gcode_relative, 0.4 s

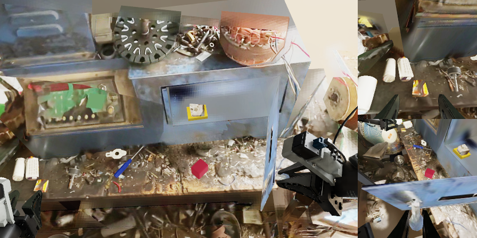R 174 -212 185, 49 66 -57, 80 -59 0, 18. L 368 307 53, 89 -32 -33, -34 -94 1, 54. Camera 3 -2 712, 56 -11 -82, -29 -95 -8

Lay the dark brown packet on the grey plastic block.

T1 G91 G1 X0.5 Y0.0 Z0.0 A0.0 B0.0 C0.0 S12.9
T2 G91 G1 X16.6 Y-6.9 Z-21.0 A0.1 B-0.3 C0.0 S53.2
